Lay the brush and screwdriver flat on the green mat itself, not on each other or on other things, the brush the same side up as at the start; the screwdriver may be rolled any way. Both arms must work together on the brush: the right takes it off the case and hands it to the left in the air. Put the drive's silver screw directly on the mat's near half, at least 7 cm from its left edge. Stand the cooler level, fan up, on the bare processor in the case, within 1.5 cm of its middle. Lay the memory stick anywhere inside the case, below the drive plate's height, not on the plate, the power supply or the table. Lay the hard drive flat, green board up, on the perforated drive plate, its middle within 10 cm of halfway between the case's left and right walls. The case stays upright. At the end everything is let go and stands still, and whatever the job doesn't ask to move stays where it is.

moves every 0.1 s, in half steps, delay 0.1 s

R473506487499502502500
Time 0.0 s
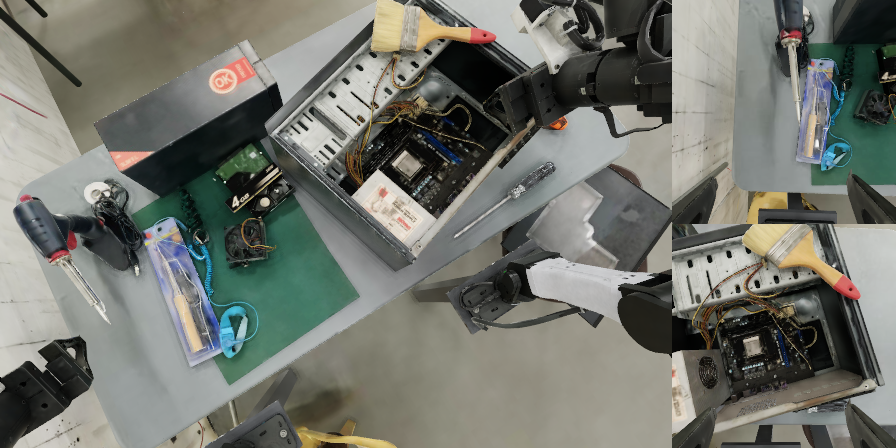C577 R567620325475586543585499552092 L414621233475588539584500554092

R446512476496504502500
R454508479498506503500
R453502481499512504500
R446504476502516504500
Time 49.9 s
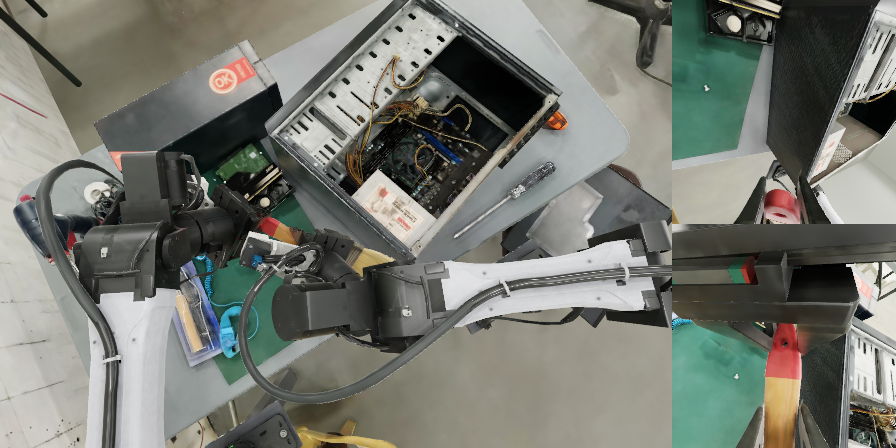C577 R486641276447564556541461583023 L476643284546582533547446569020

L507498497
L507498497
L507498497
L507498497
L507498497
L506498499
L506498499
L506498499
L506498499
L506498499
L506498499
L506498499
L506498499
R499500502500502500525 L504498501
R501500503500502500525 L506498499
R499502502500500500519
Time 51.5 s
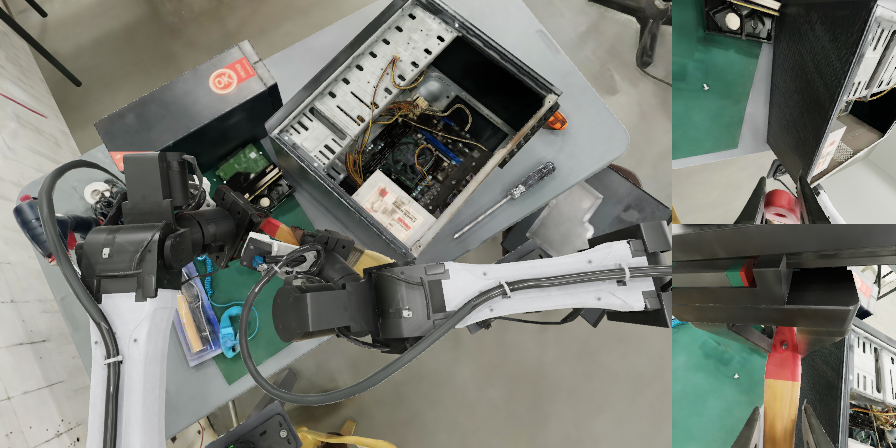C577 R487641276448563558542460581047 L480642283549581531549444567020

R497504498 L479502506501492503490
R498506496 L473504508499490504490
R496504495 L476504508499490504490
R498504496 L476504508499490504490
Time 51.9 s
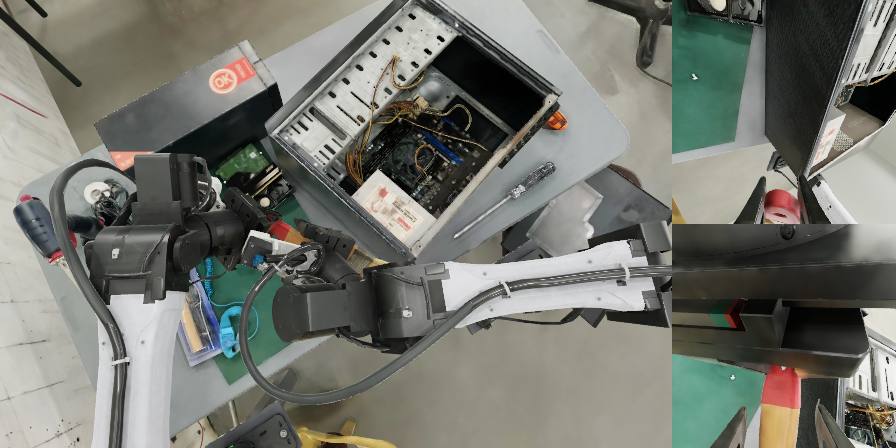C577 R487641277448563558542460581047 L480642283550581531549444567020

R496504495 L481504507499492504490
R501494488 L488504507499494504490
R506482480 L494502506
R511464469 L497500505
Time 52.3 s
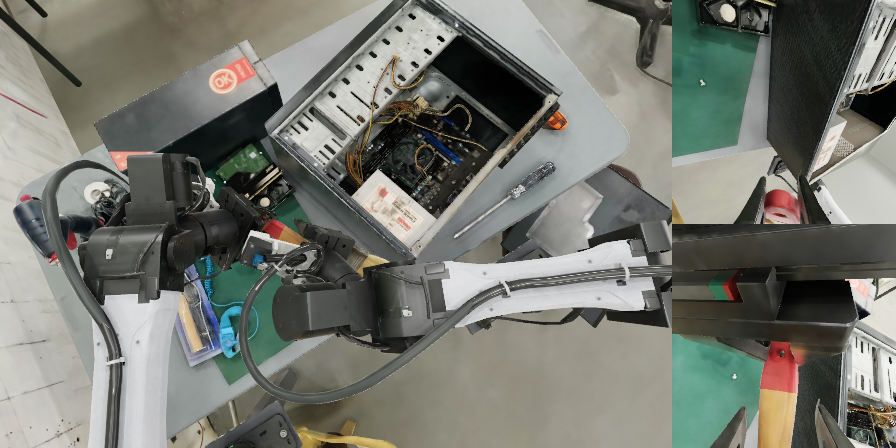C577 R488642277449564557541459582047 L478642283548582532548445568020

R509442461
R511432488499494502518 L489520488
R516434527501488496518 L479540474
R512450529501488496509 L481536471
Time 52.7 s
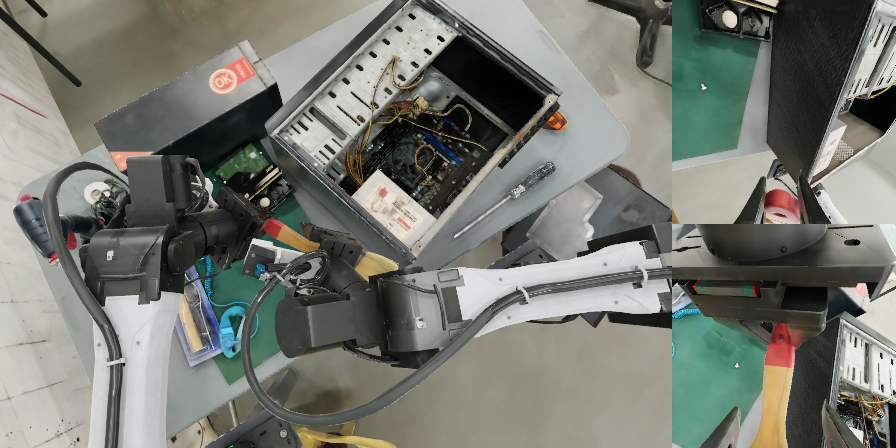C577 R490636275450567556537458583065 L476646282547582533547445569020

R508454546501480491500 L480530458495498497490
R503454553501474488500 L479526448493496496490
R504456570500470486500 L472530434489492495490
R485478559501464484500 L474512430488488492490
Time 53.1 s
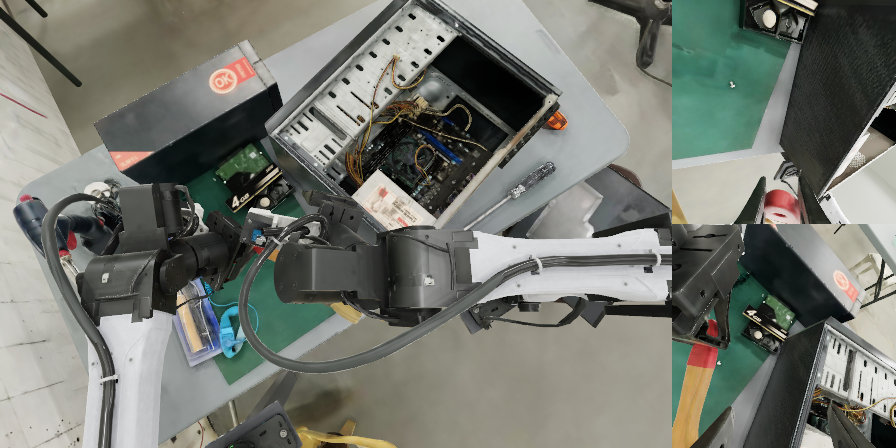C577 R491631287452570553530457585065 L470652274545584531542449575020

R465504546500460481500 L479496426485486490490
R449528538500458478500 L483482421483484489490
R453532520499466483500 L493486445488490489490
R451536513500466486500 L495482446487488491490
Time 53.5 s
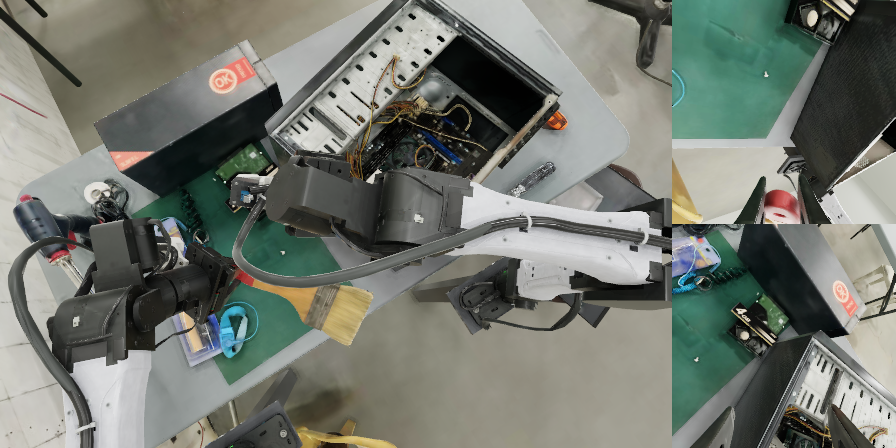C577 R487635296453576545512455588065 L465649262544585530534453582020

R443534510499466490500 L493478438482486488490
R436542517499466487500 L489468426479480488490
R453536510499472490500 L494474451488486489490
R451538506499470490500 L494470455489486491490
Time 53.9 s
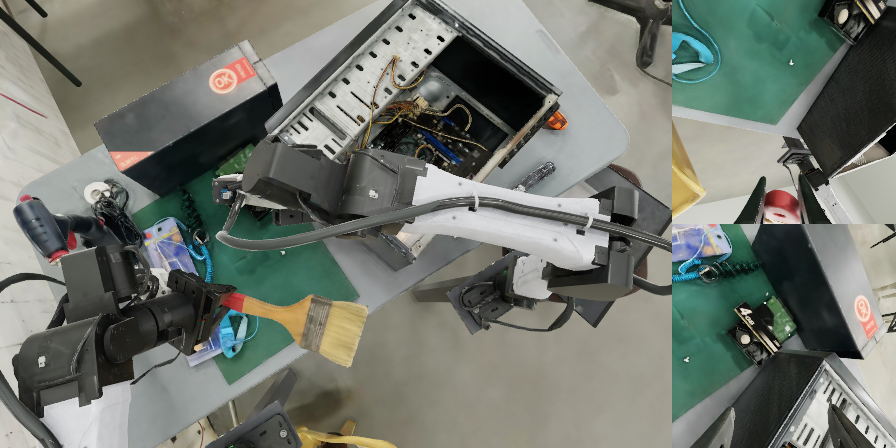C577 R479643300453579539497455589065 L463646252543586527525460588020

R445538504499468490500 L489466445485484490490
R435550507499466487500 L484454434482480491490
R453540502498474489500 L490458465494488494490
R455542499497472491500 L497474491502494497490
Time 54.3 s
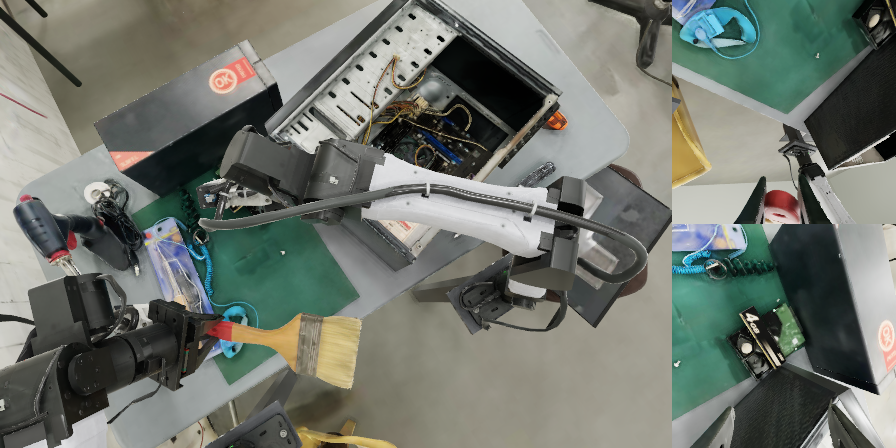C577 R471651302454583532482456588065 L460641242544587522514469594020

R451540498497470491500 L503488502
R444552501496466488500 L503492502
R445572497496464485500 L504492501
R447578494496462485500 L504492501
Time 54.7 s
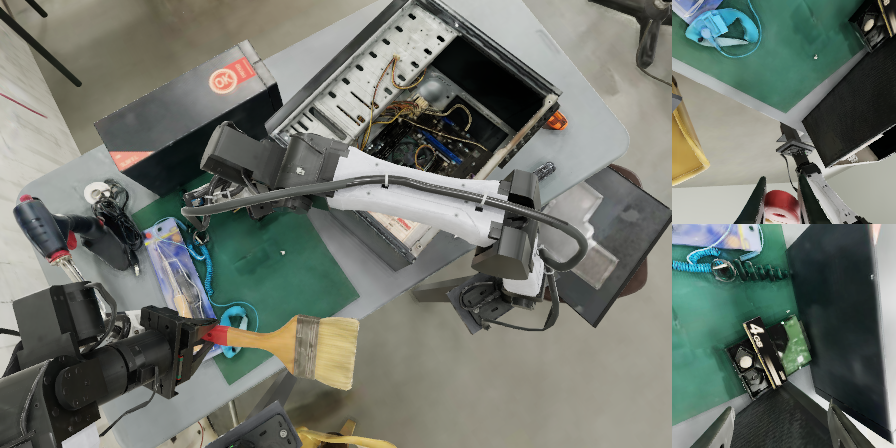C577 R463659303455586525468459585065 L459640242544587523513468594020

R448572492496462485500 L505492503
R452570490494462487500 L504494505
R456568490494464491500 L503498502
R466562490494466494500
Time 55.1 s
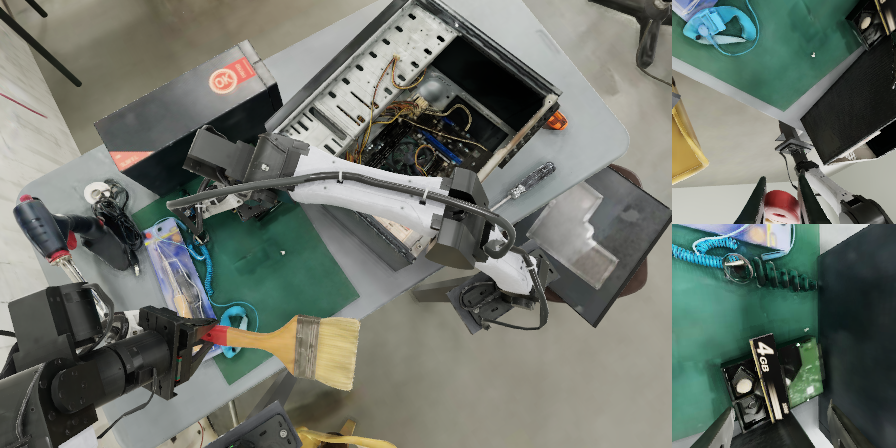C577 R456672303459590516451463579065 L460639242544586524513467594020

R474552488494470494500
R482542488496476495500 L499504502
R486534488497482498500
R491530489497486498500
